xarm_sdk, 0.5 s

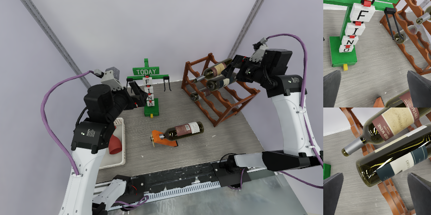R 386 -316 397, 91 0 -42, -12 -96 -26, 88. L 317 163 409, 86 -43 -29, -31 -87 38, 88. Camera -27 107 824, 53 -8 -84, -17 -99 -1
right.set_servo_cartesian([386.4, -315.7, 397.0, -148.4, -60.3, -35.5])
right.set_gripper_position(850)
left.set_servo_cartesian([317.5, 163.3, 409.2, 127.1, -61.3, 29.9])
left.set_gripper_position(850)

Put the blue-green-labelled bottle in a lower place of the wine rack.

right.set_servo_cartesian([396.2, -341.5, 392.1, -141.7, -43.5, -59.4])
